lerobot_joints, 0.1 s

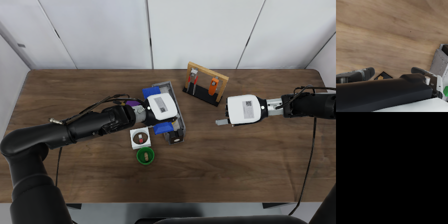R joints -91 -60 133 -1 -45 -10 -48, 402 -190 141, 17 4 -98, -22 97 0, 65, tips -50 116 172, -46 197 168, -39 123 101, -55 122 97, -76 121 92. L joints -61 43 -69 -19 32 10 -32, 404 47 127, 4 8 -100, 24 -97 -6, 65, tips 32 113 180, 30 197 176, 27 120 107, 46 120 106, 66 124 106. Camera 71 40 828, 47 -2 -88, -4 -100 0
{"right_j1.pos": -91.2, "right_j2.pos": -59.6, "right_j3.pos": 133.2, "right_j4.pos": -1.1, "right_j5.pos": -45.4, "right_j6.pos": -10.3, "right_j7.pos": -47.9, "right_grip.pos": 67, "right_thumb_x.pos": -50.1, "right_thumb_y.pos": 115.8, "right_thumb_z.pos": 172.4, "right_index_x.pos": -45.5, "right_index_y.pos": 197.2, "right_index_z.pos": 168.0, "right_middle_x.pos": -39.4, "right_middle_y.pos": 122.8, "right_middle_z.pos": 100.8, "right_ring_x.pos": -55.3, "right_ring_y.pos": 121.6, "right_ring_z.pos": 96.6, "right_little_x.pos": -75.9, "right_little_y.pos": 121.5, "right_little_z.pos": 91.7, "left_j1.pos": -61.3, "left_j2.pos": 43.3, "left_j3.pos": -69.1, "left_j4.pos": -19.0, "left_j5.pos": 32.0, "left_j6.pos": 9.9, "left_j7.pos": -32.4, "left_grip.pos": 69, "left_thumb_x.pos": 32.3, "left_thumb_y.pos": 112.8, "left_thumb_z.pos": 180.0, "left_index_x.pos": 30.1, "left_index_y.pos": 196.7, "left_index_z.pos": 175.7, "left_middle_x.pos": 27.4, "left_middle_y.pos": 120.1, "left_middle_z.pos": 107.1, "left_ring_x.pos": 46.3, "left_ring_y.pos": 119.8, "left_ring_z.pos": 106.4, "left_little_x.pos": 66.4, "left_little_y.pos": 123.6, "left_little_z.pos": 105.6}

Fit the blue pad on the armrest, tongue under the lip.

{"right_j1.pos": -91.2, "right_j2.pos": -59.6, "right_j3.pos": 133.2, "right_j4.pos": -1.1, "right_j5.pos": -45.4, "right_j6.pos": -10.3, "right_j7.pos": -47.9, "right_grip.pos": 76, "right_thumb_x.pos": -50.1, "right_thumb_y.pos": 116.1, "right_thumb_z.pos": 172.3, "right_index_x.pos": -45.5, "right_index_y.pos": 196.9, "right_index_z.pos": 168.0, "right_middle_x.pos": -39.4, "right_middle_y.pos": 122.8, "right_middle_z.pos": 100.8, "right_ring_x.pos": -55.3, "right_ring_y.pos": 121.6, "right_ring_z.pos": 96.6, "right_little_x.pos": -75.9, "right_little_y.pos": 121.5, "right_little_z.pos": 91.6, "left_j1.pos": -63.4, "left_j2.pos": 40.2, "left_j3.pos": -69.2, "left_j4.pos": -16.6, "left_j5.pos": 31.2, "left_j6.pos": 9.6, "left_j7.pos": -33.9, "left_grip.pos": 20, "left_thumb_x.pos": 32.3, "left_thumb_y.pos": 112.7, "left_thumb_z.pos": 180.0, "left_index_x.pos": 30.1, "left_index_y.pos": 196.6, "left_index_z.pos": 175.7, "left_middle_x.pos": 27.4, "left_middle_y.pos": 120.1, "left_middle_z.pos": 106.9, "left_ring_x.pos": 46.3, "left_ring_y.pos": 119.8, "left_ring_z.pos": 106.4, "left_little_x.pos": 66.4, "left_little_y.pos": 123.6, "left_little_z.pos": 105.6}
